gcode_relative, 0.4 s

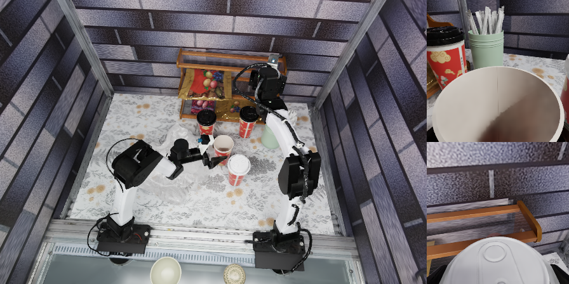R 580 -232 351, 95 -22 -23, -22 -97 1, 90. L 348 -56 129, 35 -94 -5, -94 -35 0, 94. Camera -161 -34 1002, 53 1 -85, 6 -100 2

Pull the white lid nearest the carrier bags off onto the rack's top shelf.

T1 G91 G1 X49.2 Y-3.4 Z2.7 A-0.2 B-0.2 C0.7 S87.4
T2 G91 G1 X-17.1 Y39.5 Z3.6 A2.0 B1.0 C-0.1 S94.4
